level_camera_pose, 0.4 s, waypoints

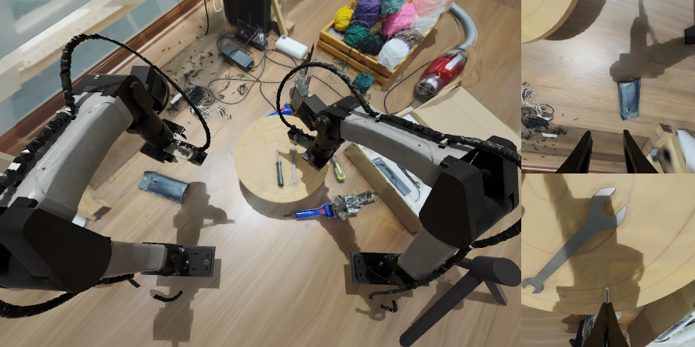R 169 598 229, 4 100 -6, 68 2 74, 2. L -242 504 221, -1 100 -1, -42 -1 -91, 35. Camera 762, -1 95 31, 100 2 0
R542649307504600494568502574002 L439626305499600499458499409035

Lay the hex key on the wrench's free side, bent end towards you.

R539648303500600498592500539000 L439626305499600499458499409036
